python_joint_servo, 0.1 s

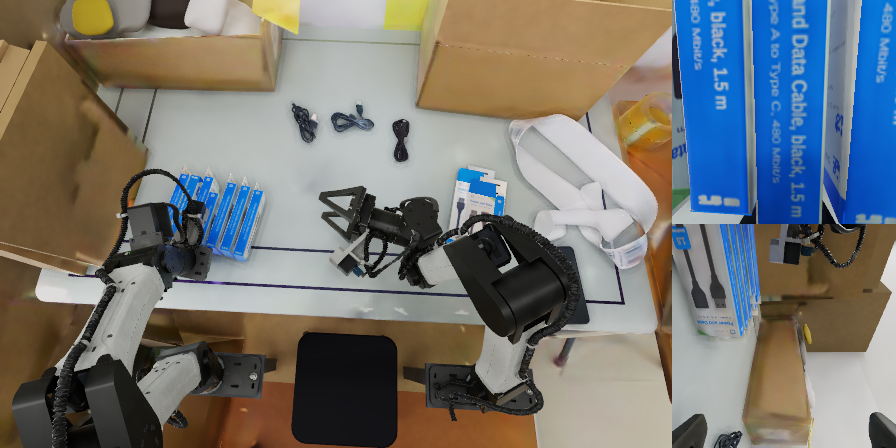R joints 30 117 36 80 -45 -90, 316 50 127, 27 96 -1, 2 1 100, 93. L joints 17 72 31 -31 4 26, 230 321 35, 32 2 -95, -16 -98 -8, 22. Camera 45 20 817, 33 1 -94, 5 -100 0
right.servo_j([0.517, 2.048, 0.628, 1.397, -0.782, -1.575])
right.gripper.move(0.093)
left.servo_j([0.292, 1.256, 0.533, -0.532, 0.070, 0.448])
left.gripper.move(0.022)

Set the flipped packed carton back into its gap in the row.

right.gripper.move(0.094)
left.servo_j([0.292, 1.263, 0.522, -0.501, 0.092, 0.467])
left.gripper.move(0.020)
